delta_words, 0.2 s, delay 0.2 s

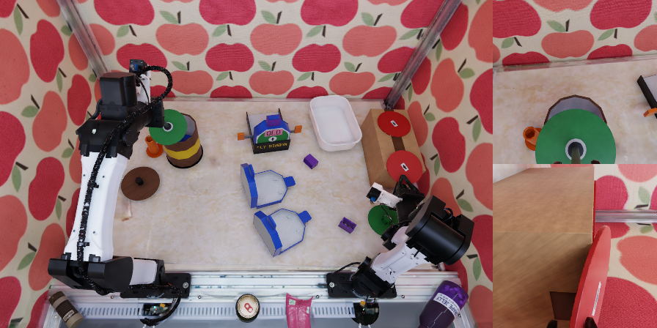R 513 843 444, 18 12 98, 5 -99 12, 18. L -232 574 520, 6 55 83, 100 1 -7, 20. Camera 963, 1 86 51, 100 -1 0

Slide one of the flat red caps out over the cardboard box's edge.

R right 2 up 12 near 3 tipaway 2 tipright 2 open 1 L close 20
